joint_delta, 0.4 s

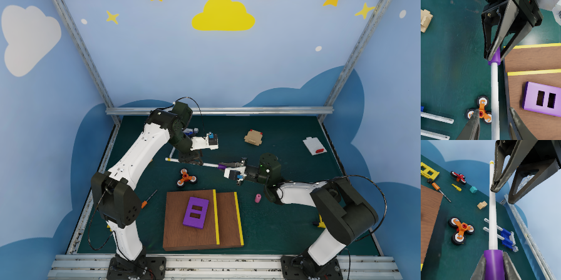R joints 31 96 38 49 -40 -48, 319 0 177, 34 93 -13, 73 -18 66, 20. L joints -24 105 107 -78 27 62, 322 82 226, 1 -50 -87, -100 -2 0, 30. Camera -126 36 892, 63 1 -78, 0 -100 -1

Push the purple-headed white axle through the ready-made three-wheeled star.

R500500500500500500480 L498502503492502502501
